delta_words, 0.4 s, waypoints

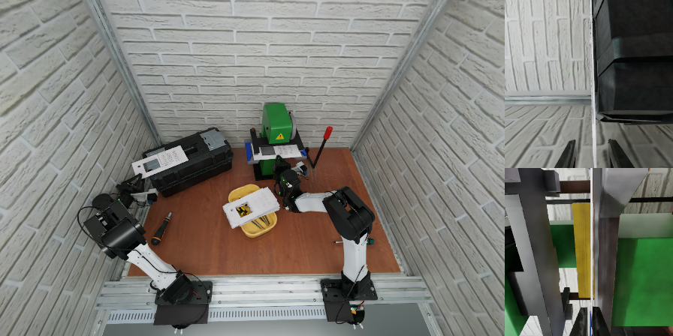R 139 709 617, -11 -1 99, -1 100 1, 4. L -455 723 501, 23 0 97, -1 100 0, 27. Camera 900, 2 79 62, 100 -3 0

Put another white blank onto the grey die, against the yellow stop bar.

R left 1 up 4 near 5 ccw 1 tipright 1 open 50 L down 1 away 1 tipaway 0 close 27
